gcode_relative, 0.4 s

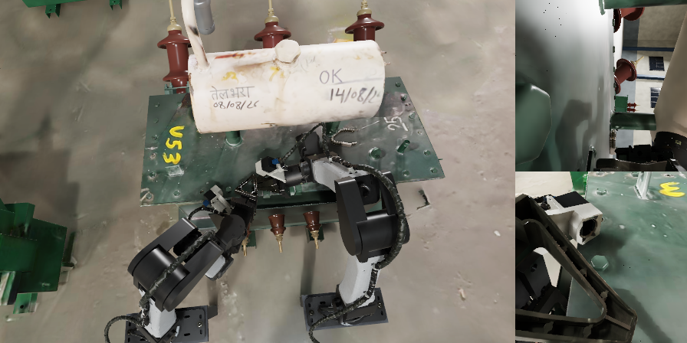R 343 -33 20, -2 94 -35, 100 -1 -7, 16. L 341 -23 16, 90 -40 -19, 17 -8 98, 76. Camera 58 -22 803, 38 -2 -92, -10 -100 -1

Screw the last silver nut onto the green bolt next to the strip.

T1 G91 G1 X-0.3 Y0.1 Z1.3 A0.0 B0.2 C0.0 S0.0
T2 G91 G1 X-0.4 Y-0.2 Z1.1 A-0.1 B-0.1 C0.3 S75.9
